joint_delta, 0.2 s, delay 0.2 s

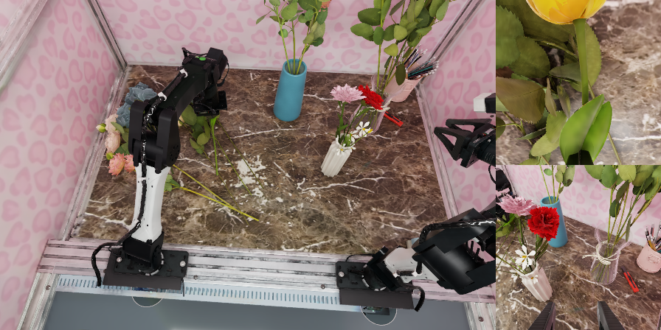R joints -48 80 83 -78 -66 -74, 281 -390 317, 75 54 -38, 58 -82 -2, 37. L joints -16 133 118 -68 -3 -26, 463 182 73, 13 2 -99, 19 -98 0, 1. Camera -122 28 871, 46 3 -89, 6 -100 0

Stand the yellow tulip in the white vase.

R500500500500500500501 L476337403583470603499
